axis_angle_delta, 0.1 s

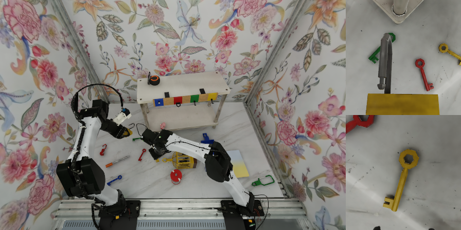R 264 121 78, 21 15 -97, 59 -81 0, 38. L 327 298 206, 27 -36 -89, -61 -78 13, 54. Camera -110 31 878, 64 1 -77, 0 -100 -1

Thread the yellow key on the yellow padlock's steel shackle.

right position: 0.0 0.3 -0.6; rotation: -0.05 0.10 -0.99 3.7; gripper: 3.7
left position: 0.0 0.0 0.0; gripper: 1.4
